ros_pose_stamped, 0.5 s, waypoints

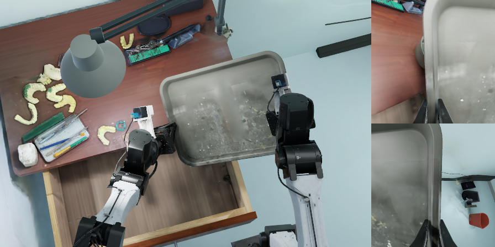R 316 -334 285, 66 -38 -65, -15 -91 38, 15. L 388 -43 105, 58 -66 -48, -31 -72 62, 14. Camera 9 19 1354, 29 -8 -95, -27 -96 0
right_pose: {position: {x: 0.3164, y: -0.3340, z: 0.2847}, orientation: {x: 0.908, y: -0.001, z: 0.364, w: 0.209}}
right_gripper: {position: 0.0149}
left_pose: {position: {x: 0.3884, y: -0.0431, z: 0.1055}, orientation: {x: 0.860, y: -0.027, z: 0.348, w: 0.372}}
left_gripper: {position: 0.0144}

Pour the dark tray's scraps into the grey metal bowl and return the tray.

right_pose: {position: {x: 0.2797, y: -0.3234, z: 0.2097}, orientation: {x: 0.966, y: -0.004, z: 0.228, w: 0.119}}
right_gripper: {position: 0.0004}
left_pose: {position: {x: 0.3087, y: -0.0082, z: 0.0660}, orientation: {x: 0.930, y: 0.010, z: 0.217, w: 0.297}}
left_gripper: {position: 0.0002}
